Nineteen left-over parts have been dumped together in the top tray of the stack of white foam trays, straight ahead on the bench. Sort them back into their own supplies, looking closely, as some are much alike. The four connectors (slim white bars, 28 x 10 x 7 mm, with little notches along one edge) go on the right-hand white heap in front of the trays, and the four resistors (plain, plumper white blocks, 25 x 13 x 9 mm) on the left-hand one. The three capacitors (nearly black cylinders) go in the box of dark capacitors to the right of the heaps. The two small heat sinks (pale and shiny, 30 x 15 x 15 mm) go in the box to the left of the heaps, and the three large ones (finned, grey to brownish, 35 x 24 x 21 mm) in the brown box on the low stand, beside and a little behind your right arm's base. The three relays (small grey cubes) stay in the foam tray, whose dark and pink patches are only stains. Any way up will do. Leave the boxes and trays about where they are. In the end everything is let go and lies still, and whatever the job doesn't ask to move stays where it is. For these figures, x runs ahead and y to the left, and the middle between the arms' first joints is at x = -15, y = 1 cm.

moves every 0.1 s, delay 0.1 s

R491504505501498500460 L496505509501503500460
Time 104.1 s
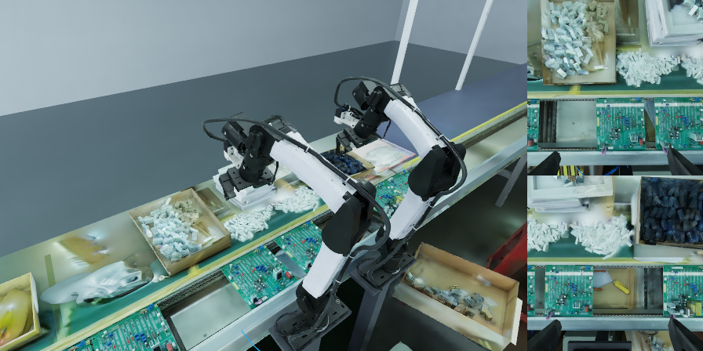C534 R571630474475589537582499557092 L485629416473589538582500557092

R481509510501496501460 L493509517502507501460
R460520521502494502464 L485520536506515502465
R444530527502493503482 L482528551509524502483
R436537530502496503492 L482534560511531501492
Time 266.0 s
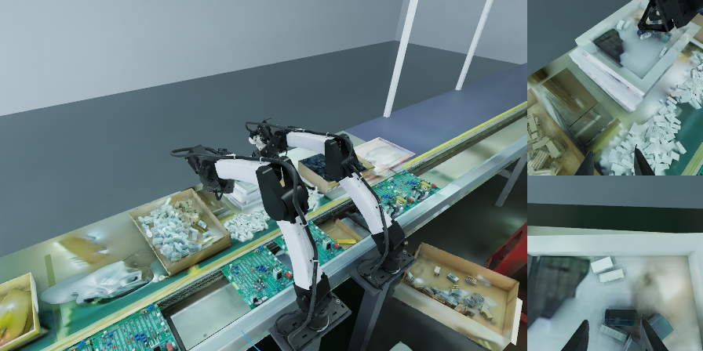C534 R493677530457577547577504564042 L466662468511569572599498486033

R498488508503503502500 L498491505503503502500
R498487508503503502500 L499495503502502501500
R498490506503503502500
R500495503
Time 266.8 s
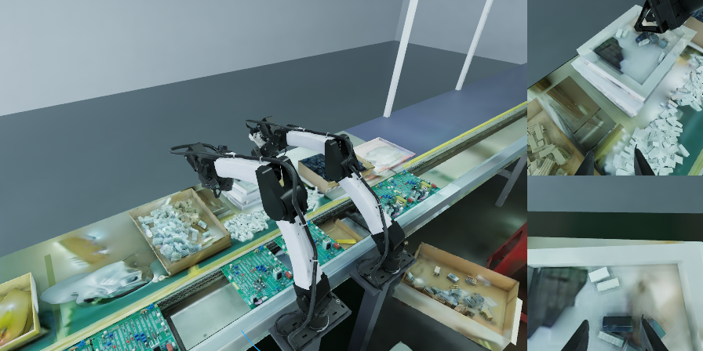C534 R493675532457575551579504561042 L465660470512567573599500483033

R500507500499499499500
R502515500498499498500
R501521499497499497500
R502527499496499497500
R502527499496499497500
R502524499496499497500
R502517498497499498500
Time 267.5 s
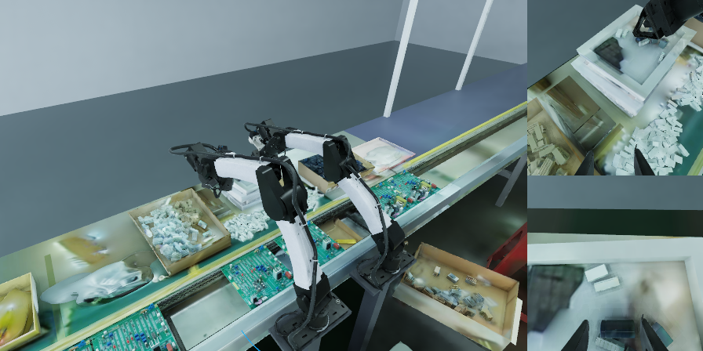C534 R493679532458576549579504561042 L465660470512567573599500483033

R502511499
R502507499
R502507499
R502507499
R502507499
R502507499
R502507499
R502507499
R502506499
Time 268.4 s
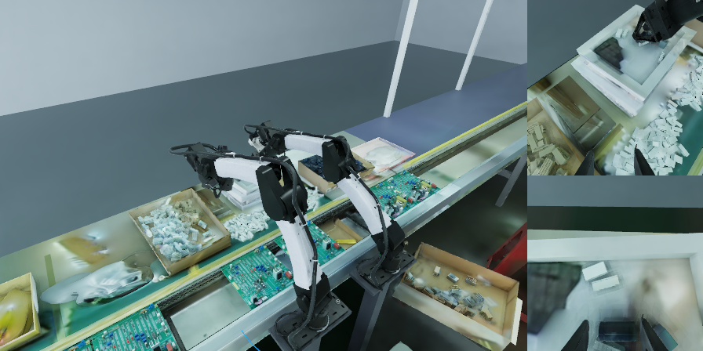C534 R493681532459577549579503561042 L465660470512567573599500483033

R502505499
R502503500
R502502500
hold
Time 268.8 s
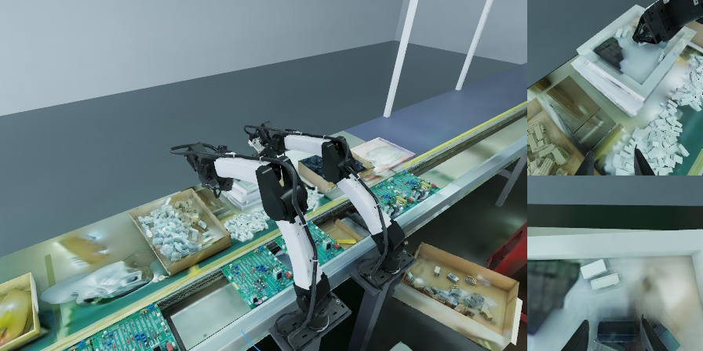C534 R493682531459578548579503561042 L465660470512567573599500483033

hold
hold
R500500500500500500495
R500500500500500500495
R500500500500500500490
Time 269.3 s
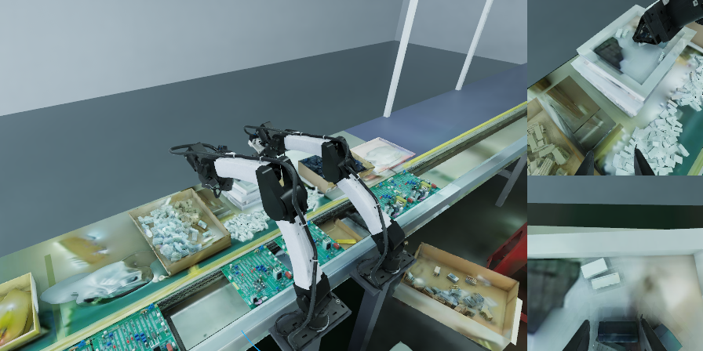C534 R493682531459578548579504562038 L465660470512567573599500483033

R500500500500500500490
R500499500500500500492
R500498500501500500494
R500483500503500502495
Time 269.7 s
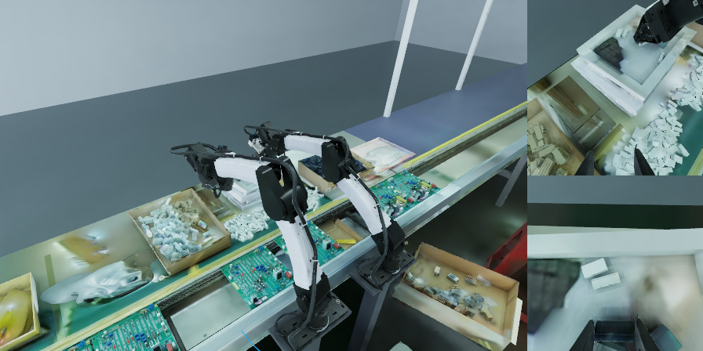C534 R493682531459578548579504562033 L465660470512567573599500483033

R500469500504500503495
R501455500506501505505
R501440500508501507500
R501437500509501508500
R501437501509501508500
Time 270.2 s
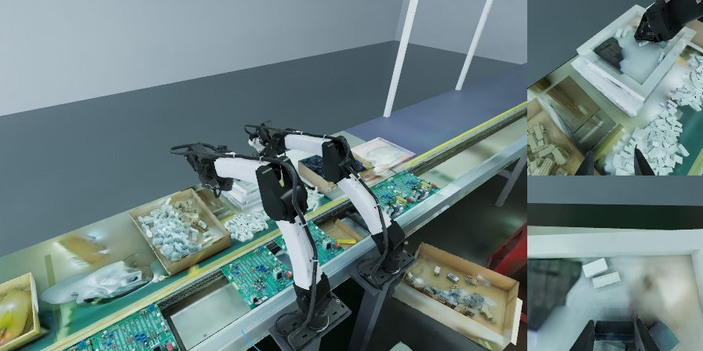C534 R493678531458577549578504562033 L465660470512567573599500483033

R507443499507501506500
R513451497505501504500
R526458492503500502500
R537462489502500501500
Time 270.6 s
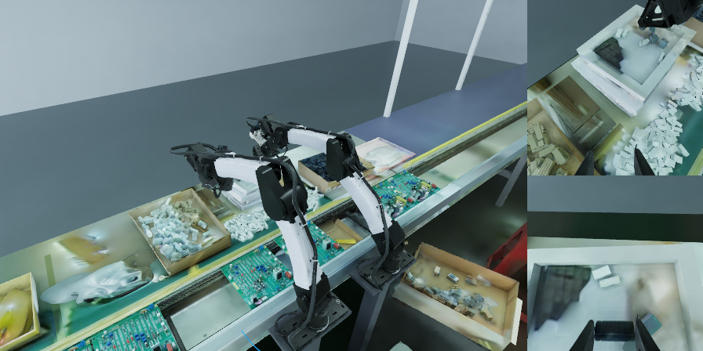C534 R495671529457576549578504562033 L465660470512567573599500483033

R548466489501500500500
R551468489501500500500
R545473490501500501500
R538477490502499501500
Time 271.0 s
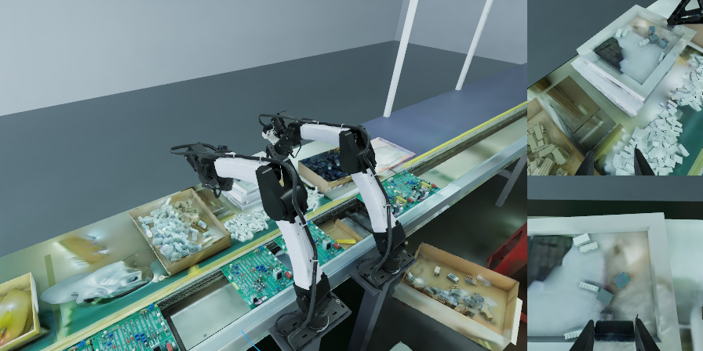C534 R512669525461580546579503561033 L465660470512567573599500483033

R525481492503499502500
R516483495504499503500
R507480497504499504500
R504478499504500504500
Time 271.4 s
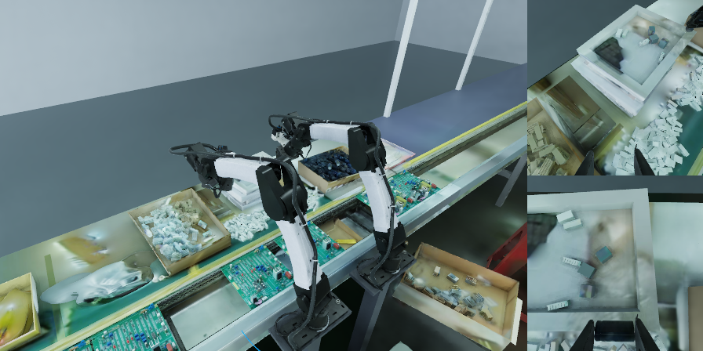C534 R518672523462582544579504561033 L465660470512567573599500483033

R502474500505500504500
R502474501505500504500
R503474501505500504500
R503474501505500504500
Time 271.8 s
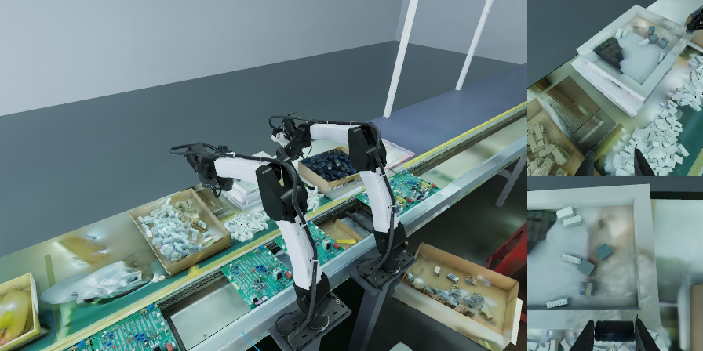C534 R518671522462581544579504562033 L465660470512567573599500483033

R502477501505500503500
R501486501503500502500
R500497500
R500504500
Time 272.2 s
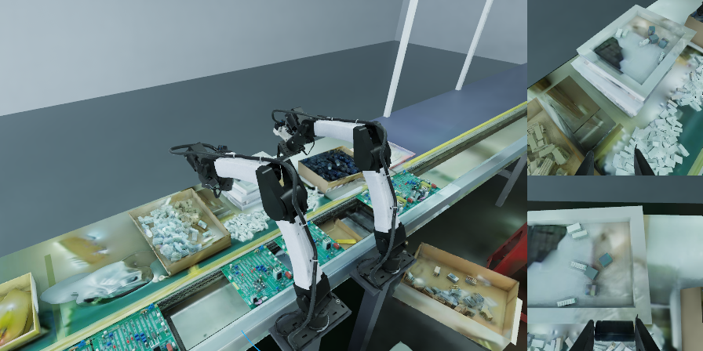C534 R519664523459578547578504562033 L465660470512567573599500483033

R500504500
R500504500
R500504500
R500504500
R500504500
R500503500
R500503500
R500503500
R511502504500503500500
R522501508500505500500
R548501516498512498500
R567497522498517498500
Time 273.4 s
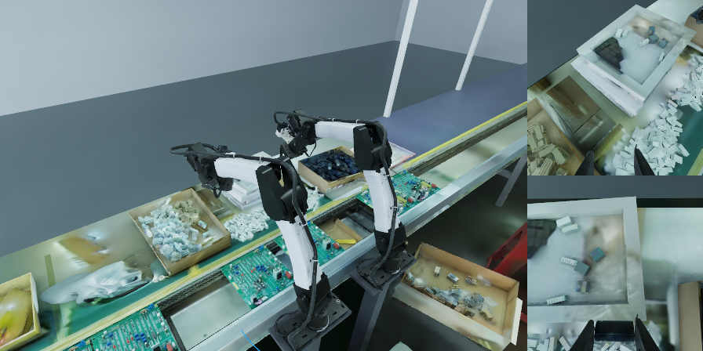C534 R525668525463580547581504558033 L465660470512567573599500483033

R579494525497522498500
R583493524495525497500
R575504521495524497500
R567514523496523498500
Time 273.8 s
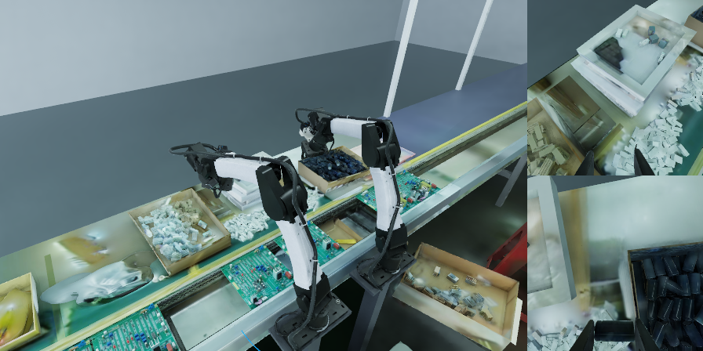C534 R553671533477585547593505537033 L465660470512567573599500483033

R545526518498517498500
R528540511498512498500
R513546503496507498500
R506543498495504498500
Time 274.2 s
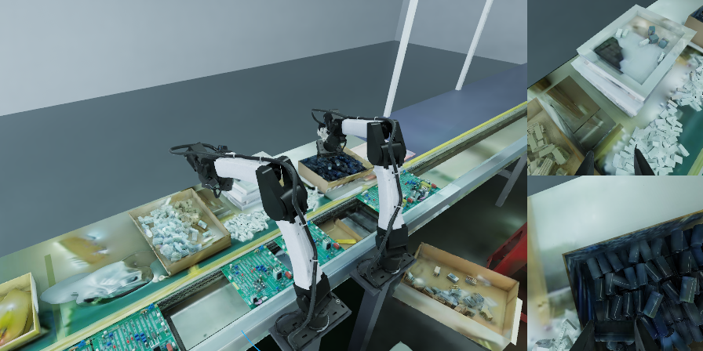C534 R565679538484585551597504524033 L465660470512567573599500484033

R503528499497503499500
R501517500498503499500
R501512501498503499500
R501511501498503499500
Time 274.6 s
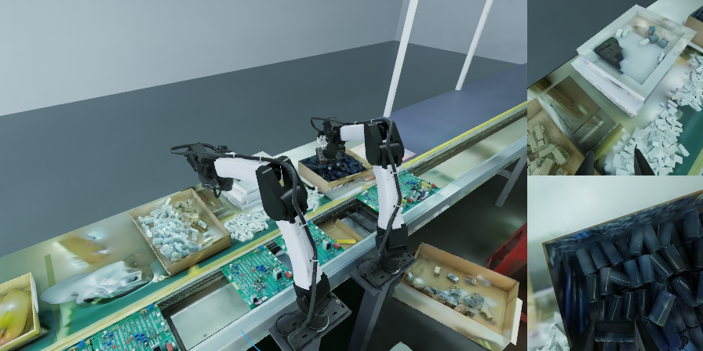C534 R565683538484585550597504523033 L465660470512567573599500484033

R501510501499502499500
R501509501
R501509500498502498500
R501509500498502498500
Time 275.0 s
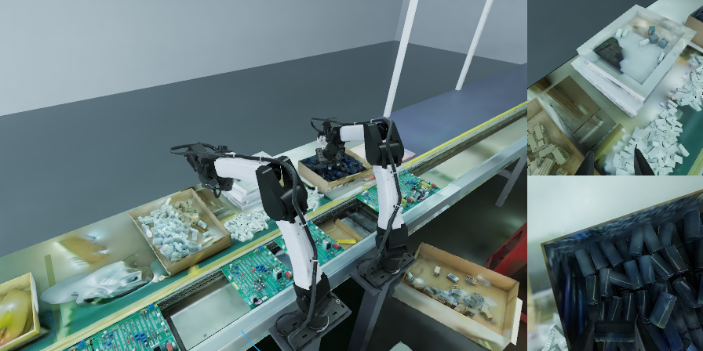C534 R565684538484585550597504523033 L465660470512567573599500484033

R501507500
R501504501
hold
hold
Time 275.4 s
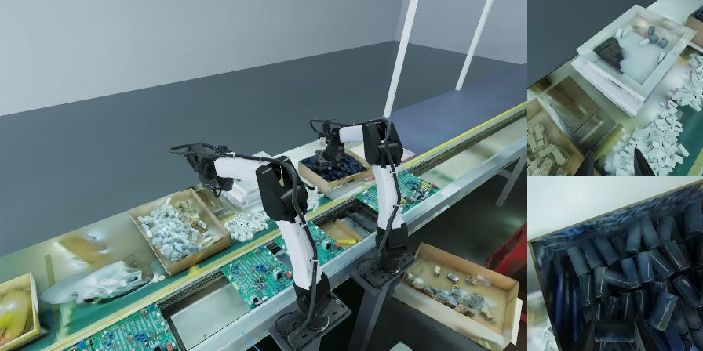C534 R566686538486586549598503521033 L465660470512567573599500484033

hold
R499498501
R499497501
R500497501
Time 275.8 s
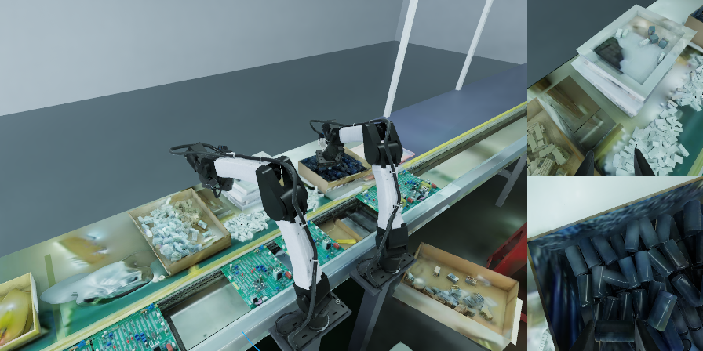C534 R566687538487587548598503521033 L465660470512567573599500484033

R499497502
R499497502
R499497502
R499498501
hold
